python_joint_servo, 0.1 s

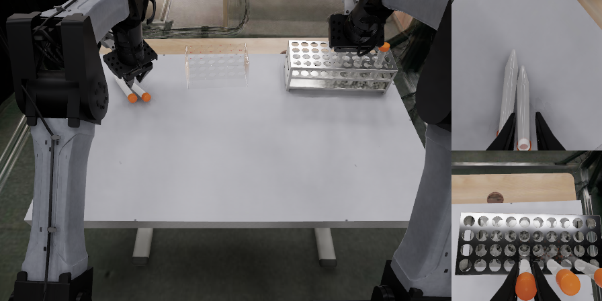R joints -2 122 103 -40 2 -1, 538 -254 120, 53 -6 -85, -5 -100 4, 19. L joints -3 147 132 -66 -11 -45, 535 233 30, 18 18 -97, 68 -74 -1, 26. Camera -60 9 559, 59 0 -81, 0 -100 0
right.servo_j([-0.036, 2.123, 1.797, -0.690, 0.041, -0.015])
right.gripper.move(0.019)
left.servo_j([-0.054, 2.558, 2.308, -1.150, -0.190, -0.781])
left.gripper.move(0.026)

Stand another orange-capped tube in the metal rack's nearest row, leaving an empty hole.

right.servo_j([-0.032, 2.133, 1.805, -0.688, 0.038, -0.020])
right.gripper.move(0.018)
left.servo_j([-0.047, 2.569, 2.296, -1.119, -0.189, -0.774])
